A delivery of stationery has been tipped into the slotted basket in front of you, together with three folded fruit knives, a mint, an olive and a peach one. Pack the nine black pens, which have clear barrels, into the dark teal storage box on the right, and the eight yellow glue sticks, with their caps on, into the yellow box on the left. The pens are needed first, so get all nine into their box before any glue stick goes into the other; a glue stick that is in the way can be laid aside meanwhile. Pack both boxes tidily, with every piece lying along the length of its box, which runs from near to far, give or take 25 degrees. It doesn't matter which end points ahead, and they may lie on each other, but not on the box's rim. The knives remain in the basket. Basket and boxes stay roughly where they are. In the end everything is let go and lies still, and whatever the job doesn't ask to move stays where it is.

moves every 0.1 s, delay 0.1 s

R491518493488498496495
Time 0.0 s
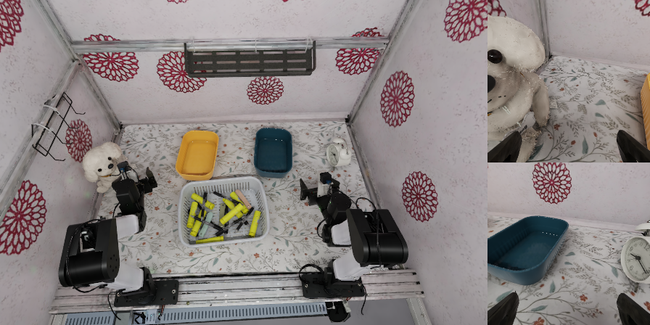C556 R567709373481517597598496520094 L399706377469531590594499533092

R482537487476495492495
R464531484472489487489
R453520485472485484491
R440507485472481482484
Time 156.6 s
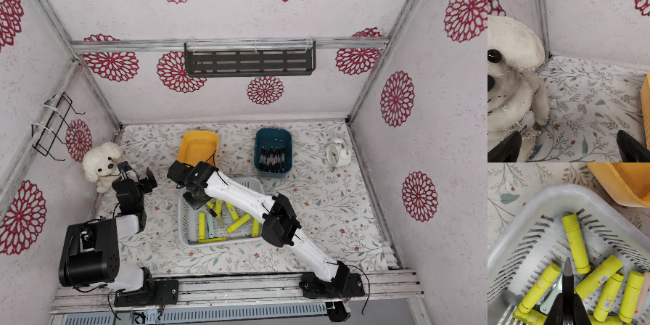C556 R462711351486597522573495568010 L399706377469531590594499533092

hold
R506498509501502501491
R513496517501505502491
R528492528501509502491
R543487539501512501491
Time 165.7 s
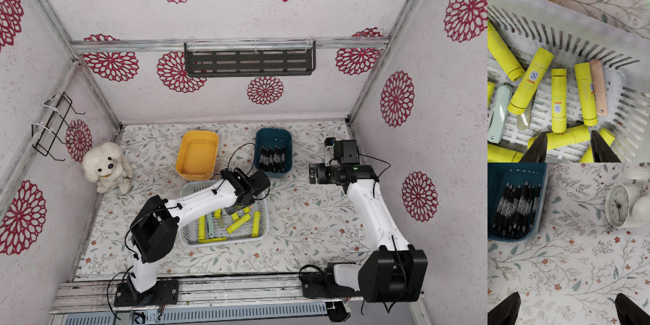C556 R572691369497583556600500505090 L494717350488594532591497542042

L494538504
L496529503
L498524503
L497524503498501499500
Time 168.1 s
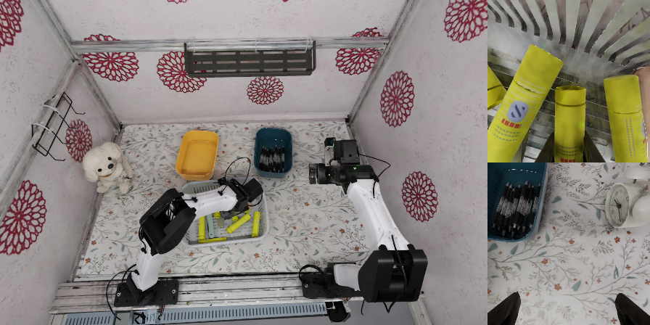C556 R572692369497583556600500505090 L488737353484594529591502542024

L502503498
L502502498
L502502498
L502502498
L502502498
L502502498
L502502498
L502502498
L496491494497500501490
L491480489495500504490
L490465490494502505490
L489449491494505506490
L496432502499509503490
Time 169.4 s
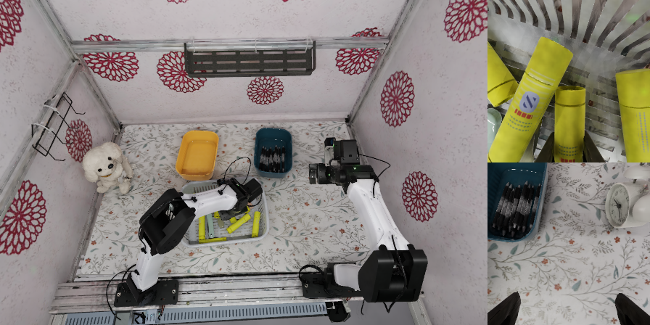C556 R572692369497583556600500505090 L487735351481595524591508541024

L501421509502513501490
L495425523503516501490
L486435534503518502490
L467452549502517505490
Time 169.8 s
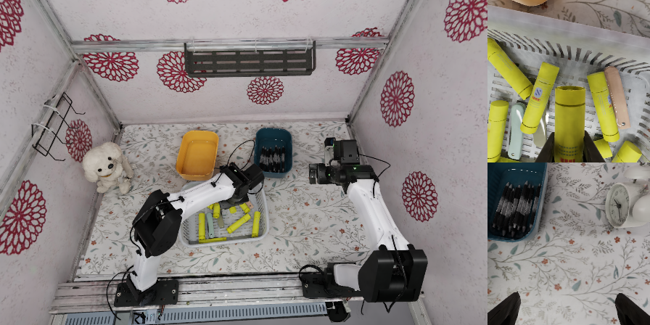C556 R572692369497583556600500505090 L488717356484595527595508530024

L456463558502517507490
L451474564502518508490
L451484567502520509490
L452497566500520510490
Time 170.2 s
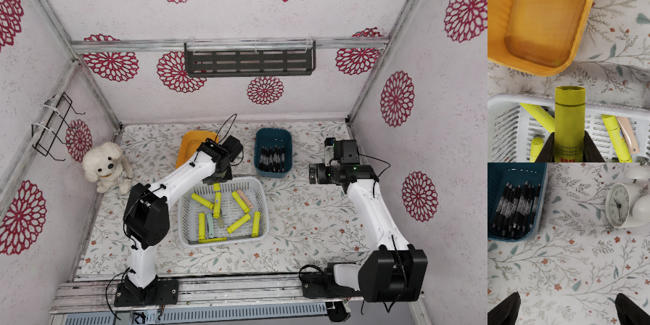C556 R572692369497583556600500505090 L472708374483594529597511519024

L453503566499520510490
L456503569502519508490
L459501572504518506490
L467501572509515505490
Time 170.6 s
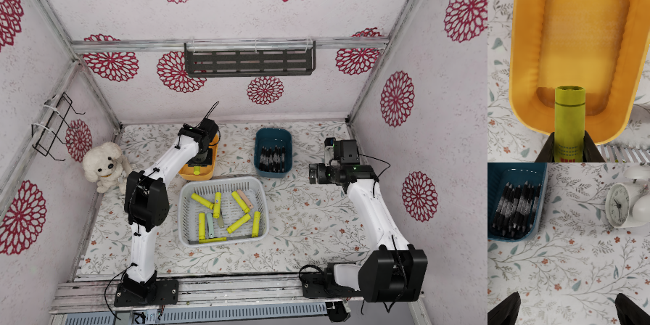C556 R572692369497583556600500505090 L453712394478594528598521505024

L475502572513513503490
L487513550510511503490
L495522531506509503490
L501525519505507502490
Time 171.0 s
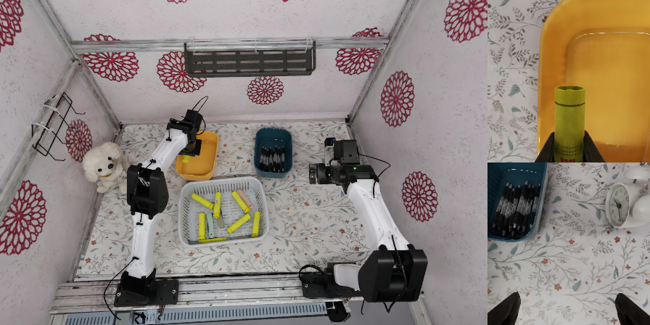C556 R572692369497583556600500505090 L441719410478592534597525497023

L502527513504505501490
L503529510503503501490
L502528509503502500490
L501522508503501500490
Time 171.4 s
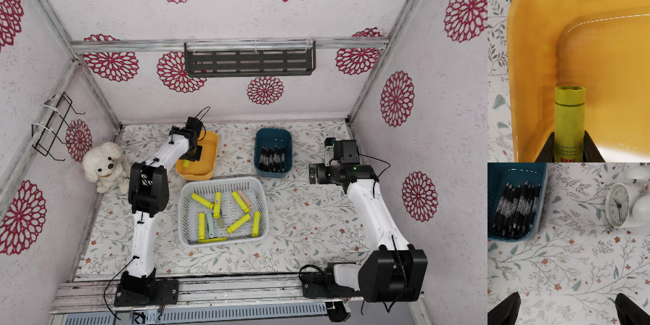C556 R572692369497583556600500505090 L441730411477592533596527491023

L500517507502500500490
L501508509503500499490
L501503509504500499490
L501500508504500499490
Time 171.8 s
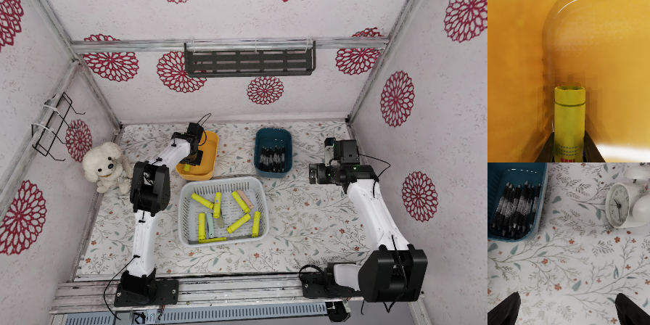C556 R572692369497583556600500505090 L440736410477592531596527490023

L501500507503500499490
L501500507503500499514
L501500506503500499507
L502500506
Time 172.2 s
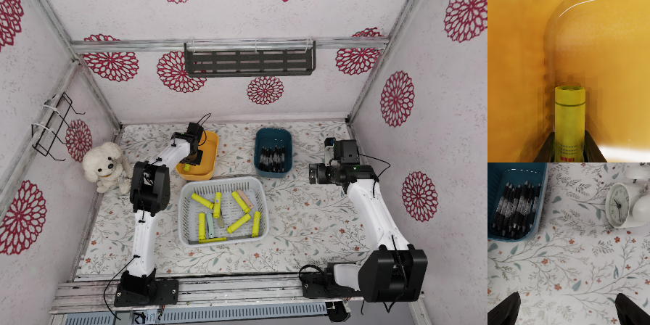C556 R572692369497583556600500505090 L440736411477592533596527490029

L501501504
L501501503
L500501503
L500501502
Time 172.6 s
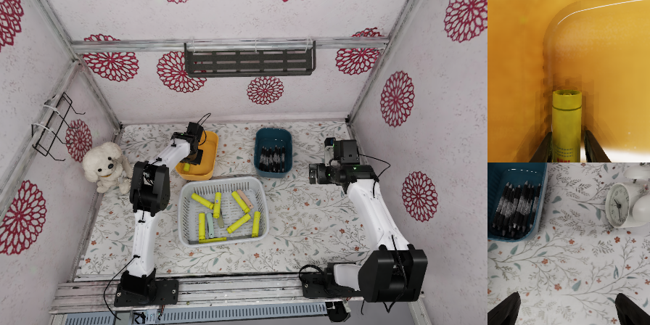C556 R572692369497583556600500505090 L441736412478591534596527491030

hold
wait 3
L498492487494499502500
L495484475488499504500
L499463475489501503500
